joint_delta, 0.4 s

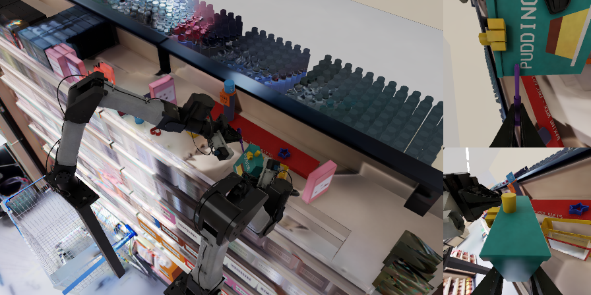R joints -2 104 33 45 -56 8, 376 -172 121, 53 81 -24, 66 -58 -47, 36. L joints -39 116 80 6 4 91, 444 -67 171, 63 -60 -50, -38 32 -87, 9. Camera -190 -532 1023, 50 42 -75, 64 -77 0

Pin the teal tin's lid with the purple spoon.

R500500500500500500464 L498506526503497500491
